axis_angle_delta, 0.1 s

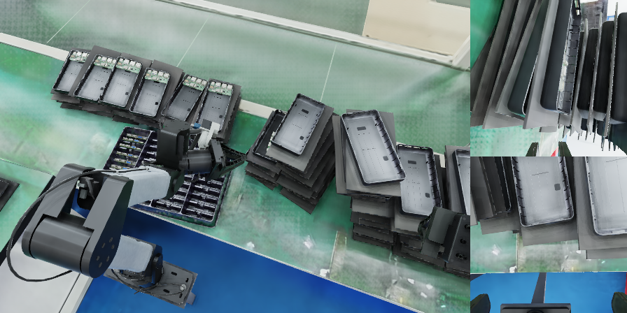R 191 -275 305, 45 0 -89, 0 -100 0, 92. L 318 113 109, 54 -78 -31, 12 -29 95, 16. Camera -32 6 758, 47 16 -87, 34 -94 0

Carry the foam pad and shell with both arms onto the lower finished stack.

right position: 0.0 0.0 0.0; rotation: -0.19 -0.97 -0.15 0.1
left position: -0.6 0.0 -0.8; rotation: -0.73 0.05 0.68 7.9; gripper: 1.7
